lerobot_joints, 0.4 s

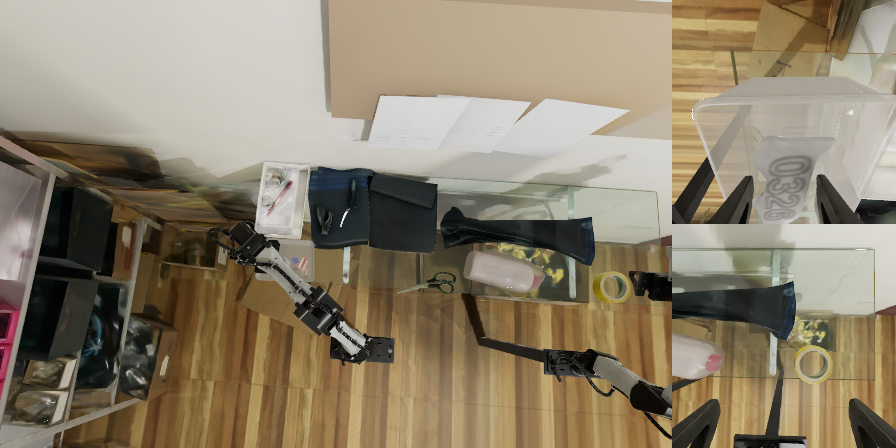R joints -13 76 98 -85 -7 -12, 268 -392 317, 47 2 -88, 2 -100 -1, 94. L joints 50 123 107 -76 0 -41, 260 662 97, -2 -3 -100, 100 2 -2, 45. Camera 124 442 1499, 19 2 -98, 7 -100 0
{"right_j1.pos": -13.2, "right_j2.pos": 76.1, "right_j3.pos": 97.7, "right_j4.pos": -84.7, "right_j5.pos": -7.1, "right_j6.pos": -12.4, "right_grip.pos": 100, "left_j1.pos": 50.5, "left_j2.pos": 123.0, "left_j3.pos": 106.7, "left_j4.pos": -76.0, "left_j5.pos": 0.5, "left_j6.pos": -40.9, "left_grip.pos": 48}

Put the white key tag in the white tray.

{"right_j1.pos": -13.2, "right_j2.pos": 76.1, "right_j3.pos": 97.7, "right_j4.pos": -84.7, "right_j5.pos": -7.1, "right_j6.pos": -12.4, "right_grip.pos": 100, "left_j1.pos": 50.8, "left_j2.pos": 120.1, "left_j3.pos": 109.1, "left_j4.pos": -80.0, "left_j5.pos": 0.4, "left_j6.pos": -40.7, "left_grip.pos": 0}
